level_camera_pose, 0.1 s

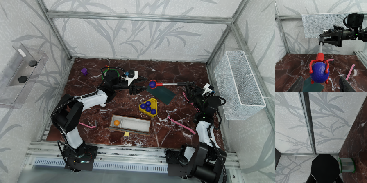R 283 717 473, -40 1 92, 0 100 -1, 20. L 44 704 472, 100 -2 4, 4 2 -100, 55. Camera 972, 0 86 51, 100 0 0
R571679368460501592500600499020 L511676368600498504504502400055

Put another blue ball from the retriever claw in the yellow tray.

R571679368460501592500600499000 L515680369600500505505500400055
